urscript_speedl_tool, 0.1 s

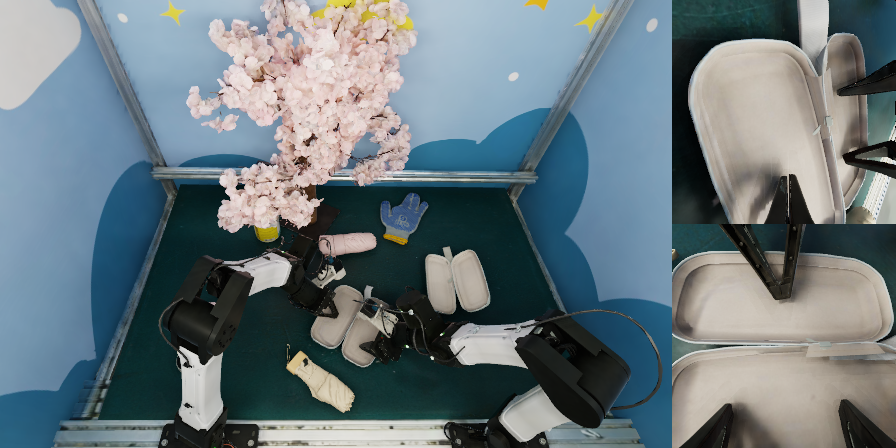R 113 872 359, -63 71 32, 46 1 89, 79. L 19 864 406, 64 75 -16, 59 -61 -52, 0. Camera 891, 2 78 63, 100 -3 0

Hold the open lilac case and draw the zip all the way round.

speedl(in_tool([0.027, 0.003, -0.004, 0.00, 0.04, -0.01]), a=5) # right
rq_move(31) # right
speedl(in_tool([0.007, 0.024, -0.034, 0.00, 0.00, 0.00]), a=5) # left
rq_move(255) # left
